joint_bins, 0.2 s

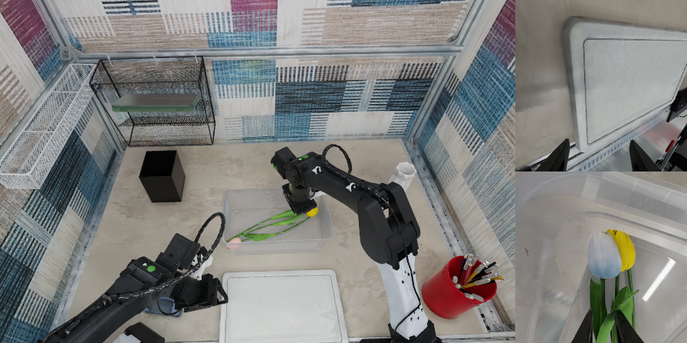R joints 32 124 102 -60 9 99, 399 -89 61, 18 -6 -98, -91 -38 -15, 19. L joints -30 53 30 -49 27 -34, 116 147 78, -2 -53 -85, 1 -85 53, 53. Camera -117 30 872, 63 0 -77, -2 -100 -2

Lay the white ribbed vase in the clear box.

129 124 133 119 129 130 56 128 128 128 128 128 128 149
